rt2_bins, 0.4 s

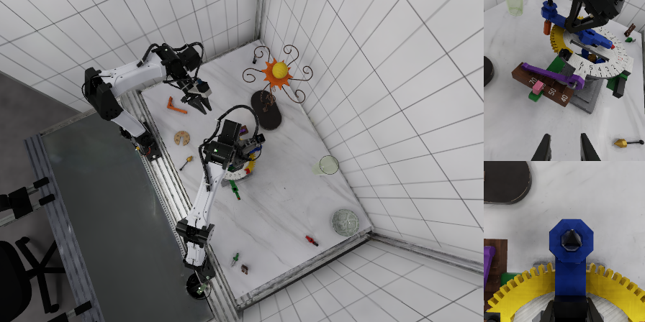R 384 4 180, 44 -2 -90, -5 -100 0, 25. L 323 227 209, 21 -84 -51, -90 -37 24, 25. Camera 297 -149 976, 8 16 -98, 89 -45 0

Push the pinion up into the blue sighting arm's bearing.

0 125 129 126 130 126 129 255 128 128 128 128 128 128 192
